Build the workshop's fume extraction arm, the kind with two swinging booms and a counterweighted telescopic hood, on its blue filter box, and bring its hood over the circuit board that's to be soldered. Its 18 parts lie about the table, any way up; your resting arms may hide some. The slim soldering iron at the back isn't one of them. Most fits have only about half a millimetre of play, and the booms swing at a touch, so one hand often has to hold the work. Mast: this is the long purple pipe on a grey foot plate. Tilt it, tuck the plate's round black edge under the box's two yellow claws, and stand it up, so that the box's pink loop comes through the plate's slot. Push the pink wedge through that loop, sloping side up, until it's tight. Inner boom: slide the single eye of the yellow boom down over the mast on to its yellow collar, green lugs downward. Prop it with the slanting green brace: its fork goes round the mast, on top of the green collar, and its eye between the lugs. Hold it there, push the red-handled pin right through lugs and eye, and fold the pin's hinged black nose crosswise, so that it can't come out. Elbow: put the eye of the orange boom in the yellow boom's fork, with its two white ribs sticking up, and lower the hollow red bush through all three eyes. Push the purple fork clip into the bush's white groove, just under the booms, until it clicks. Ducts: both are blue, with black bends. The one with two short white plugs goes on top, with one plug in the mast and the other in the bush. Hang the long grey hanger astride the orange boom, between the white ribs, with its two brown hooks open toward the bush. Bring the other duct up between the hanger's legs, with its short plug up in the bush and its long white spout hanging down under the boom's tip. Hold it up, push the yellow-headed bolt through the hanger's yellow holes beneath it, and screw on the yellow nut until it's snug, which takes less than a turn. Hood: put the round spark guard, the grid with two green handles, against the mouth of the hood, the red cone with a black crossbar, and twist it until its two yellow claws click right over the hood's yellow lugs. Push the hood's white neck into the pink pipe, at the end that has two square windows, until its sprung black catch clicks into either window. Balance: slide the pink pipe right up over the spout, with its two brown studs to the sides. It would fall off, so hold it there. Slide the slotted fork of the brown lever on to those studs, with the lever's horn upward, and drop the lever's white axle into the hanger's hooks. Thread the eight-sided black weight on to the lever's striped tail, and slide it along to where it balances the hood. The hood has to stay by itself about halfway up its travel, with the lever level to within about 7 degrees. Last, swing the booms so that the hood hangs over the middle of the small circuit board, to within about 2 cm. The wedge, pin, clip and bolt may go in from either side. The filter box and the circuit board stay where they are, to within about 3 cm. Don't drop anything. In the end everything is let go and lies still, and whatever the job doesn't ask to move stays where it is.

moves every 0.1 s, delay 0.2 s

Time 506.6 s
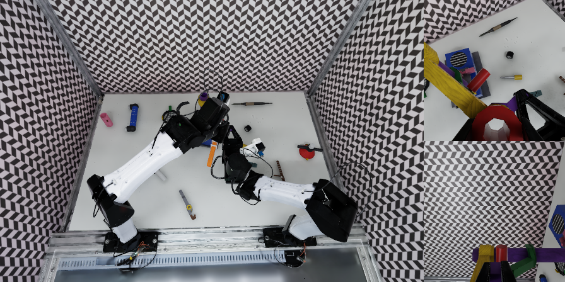C561 R518669358501498600499600502011 L507660355534571562588499453045

R499501500500500500512 L500501499500500500513
R505502500
R507503500
R506503500
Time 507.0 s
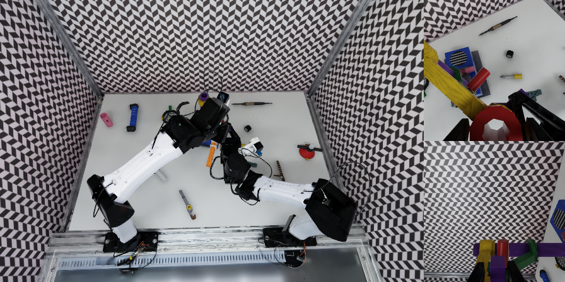C561 R515668358498498600499600502024 L507660354534571562588498453057

R506503500
R506503500
R505503500 L500498501
R504503500 L500497501
R503503500 L500496501
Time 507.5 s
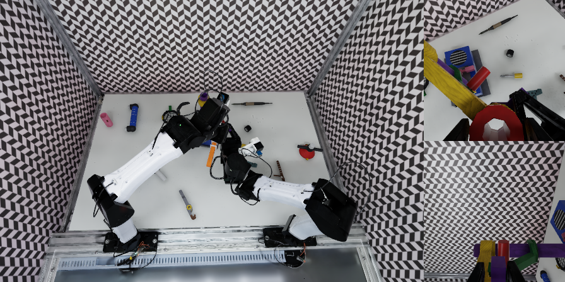C561 R516668358499498600499600502024 L507661354534572561588499453057

R502504500 L500497501
R501503500 L500497501
R500503499 L500498501
R500501500 L500498500
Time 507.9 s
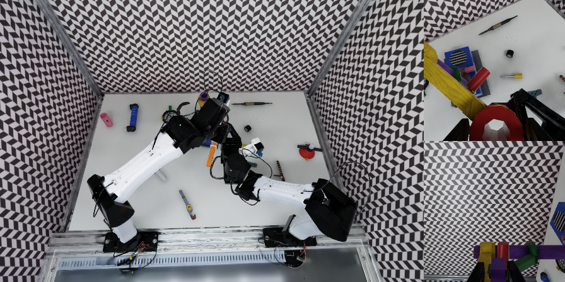C561 R516668358500498600499600502024 L507661354534571561588499453057

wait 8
R499501493 L497494495
R499501486 L495489490
R503500479499499498500 L491479488502500500500
R507495473499499497500 L487469486503499500500
R514495479496498494500 L480461497505498501500
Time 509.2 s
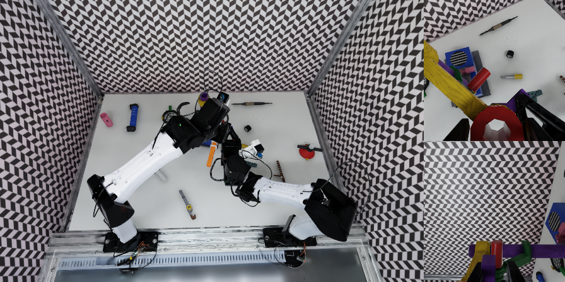C561 R516670356499499600500600501024 L507660354534571562588499453057

R519496488495497491500 L473459509506496503500
R520499495493495488500 L468464518506495505500
R513504498493495489500 L474481516504496507500
R511507499492494488500 L475508519498498512500
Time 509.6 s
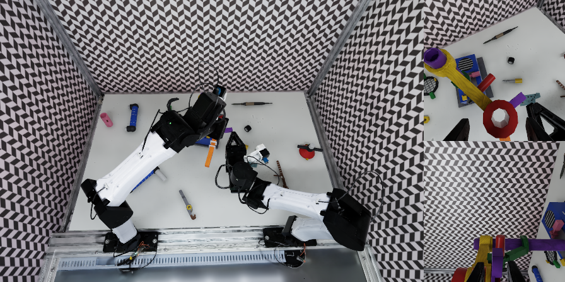C561 R520668350497501600504600499024 L503647354534566567589500455057

R510509499491492487500 L476529522492500516500
R514507499491491486500 L471535528490501517500
R510505498493492489500 L477528521491502513500
R509507497492491488536 L480527515491503511493
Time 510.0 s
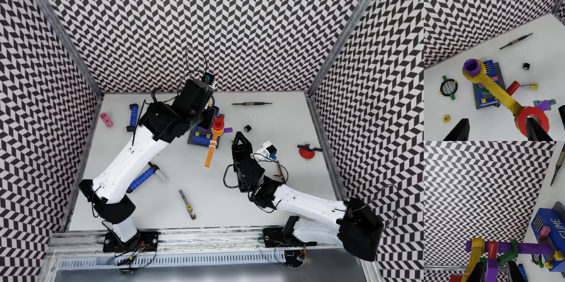C561 R525669351493508599515599493024 L493644361526567570591507460057

R509509498491490487536 L483529513490504509493
R513507498491490486518 L480534517489504508500
R509503497493491490500 L483532516490503507500
R507501497493491490500 L483536515489503506500
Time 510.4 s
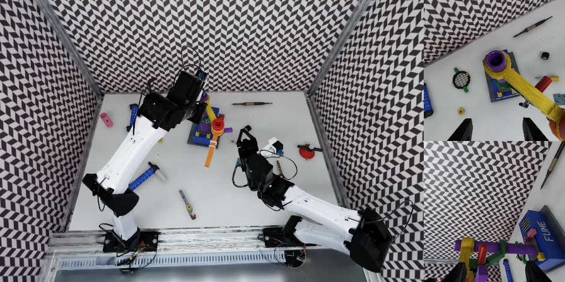C561 R530670351488516598527596488059 L484650367518573565591513460051

R508500497492490489500 L484540514488503505500
R512496498492490488500 L482546516486503505500
R508491497495492492500 L485540515488502504500
R507491496495491491500 L485540515489502503500
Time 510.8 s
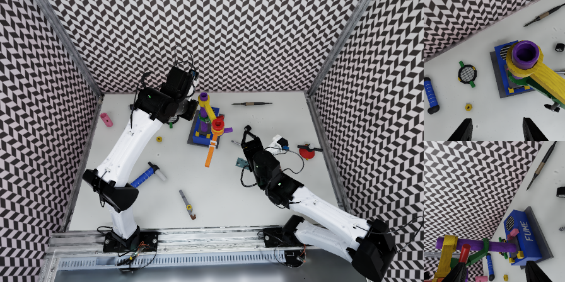C561 R534674351484526595539590482059 L476657372515578560591514460051

R509494496494490490500 L485540514490502502500
R514492497494490489500 L480542517490501501500
R509489496496491492500 L484535516492501500500
R506490494496490492500 L485535516493501499500
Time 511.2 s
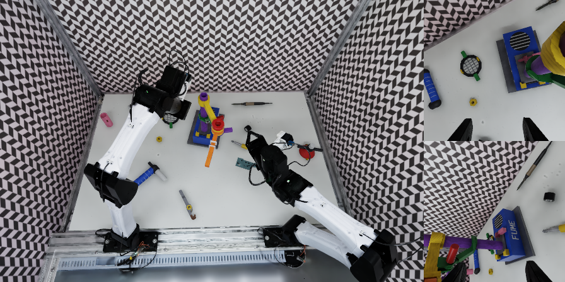C561 R539675351481535592550584479059 L469666376511584554591513461051

R508491494495490491500 L485536516493501498500
R512490495495490489500 L480540517492500498500
R509487495497492492500 L484534515493500498500
R508488494496491492500 L483535515494500498500
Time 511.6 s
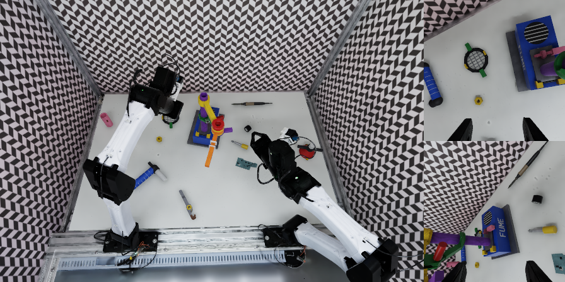C561 R543675351479543588560577477059 L461674381509586550592511464051

R510490494496491491500 L483536514494500497500
R513489495495490489500 L478540515494499497500
R509489495496491492500 L482534513495499497500
R508491495496491491500 L482535513496499497500
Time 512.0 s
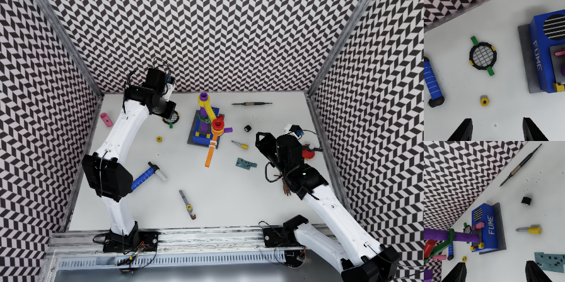C561 R548675350479550584569568477059 L453682385508588547594509467051

R509493494495490490500 L482535513496498496500
R512493495494490489500 L477539515496497495500
R509491496496491491500 L479534513496498496500
R509492496496491491500 L479534513497497496500
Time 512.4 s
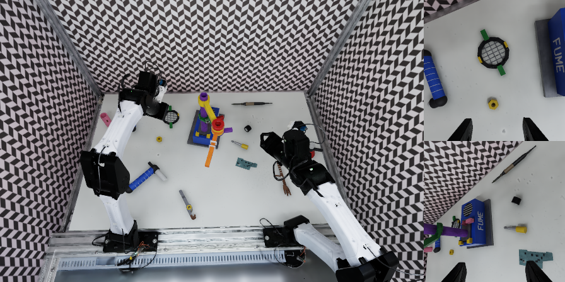C561 R552675349479558579577559478059 L445689388508589546596506472051

R510494495495491491500 L479534512497497495500
R514493496494491489500 L476537513498496495500
R510491496496492492500 L479534511497497495500
R509492496495491491500 L478534511498497495500
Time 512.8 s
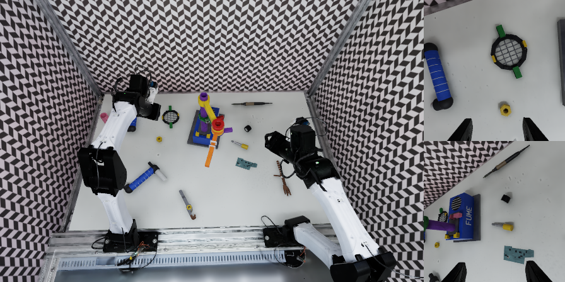C561 R557675349480565573585549479059 L435696392507589546597504478051

R511494496495490491500 L478533513499496495500
R514494497494490489500 L473536513499495494500
R511493496496492492500 L478533511498496495500
R510493495495491492500 L478533511498495494500
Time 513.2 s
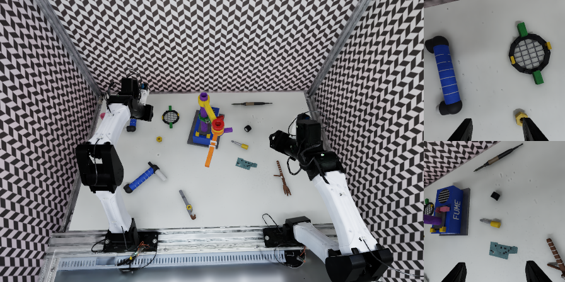C561 R562676349483572568591539482059 L426703395506588547599501485051

R511493496495491491500 L478533513499494494500
R515494497494491489500 L473535514499493493500
R510494497496492492500 L477533510498494494500
R511494495495492492500 L478532511499493493500
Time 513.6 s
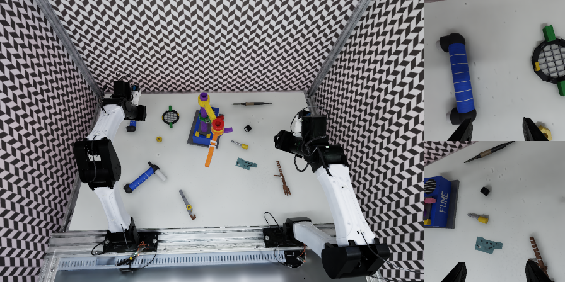C561 R566676349486578561595528487059 L417710399504587549600499492051

R510493495496493492500 L482527512500494493500
R510492497496493492500 L483526514500494493500
R509494497497494493500 L483525512499494493500
R509494497497496494500 L486519512500495494500
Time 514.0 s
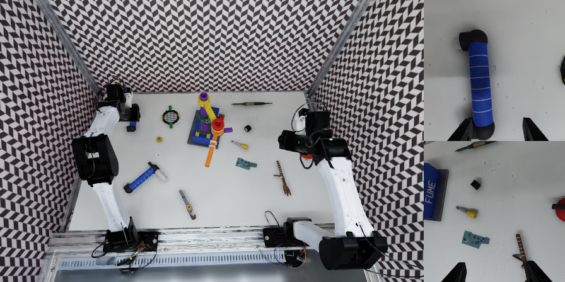C561 R570677349489582556598520491059 L409715402503587550600497499051

R508493497498497495500 L491513512501496494500
R509492497498497494500 L497508510501498495500
R511491498498497493500 L500507507500499496500
R512492498498497493500 L502508504500500496500
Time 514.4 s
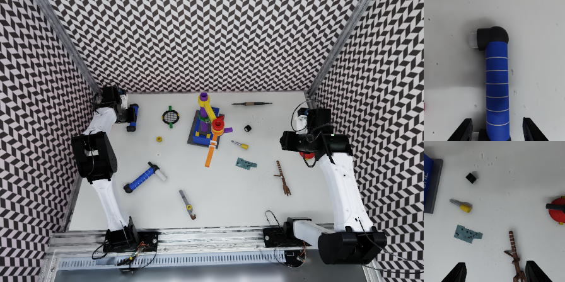C561 R572677348490585551599513497059 L402721404502587550600494506051

R512492498498497493500 L502509503499500496500
R512492497497496492500 L502509503499500496500
R511492497497497493500 L502510502498500496500
R509492497499498495500 L502508501499500497500
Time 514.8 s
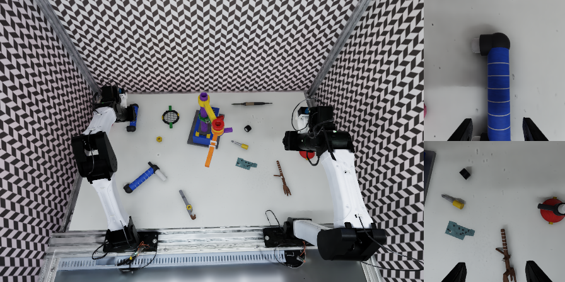C561 R575677348494587548600506501059 L402721405502586551600493507051

R506493497500499497500 L501505500
R504493498
R502492498
R502492499
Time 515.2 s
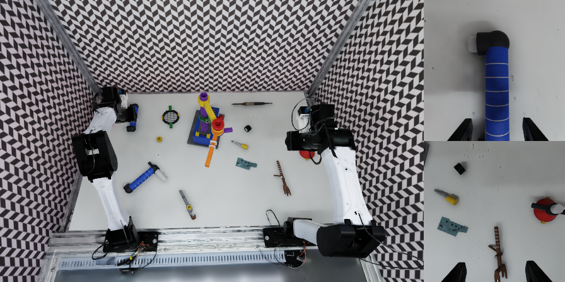C561 R577677348496589546600502504059 L403723406504586550599491507051

R502492499
R502492499
R502494499
R501497499
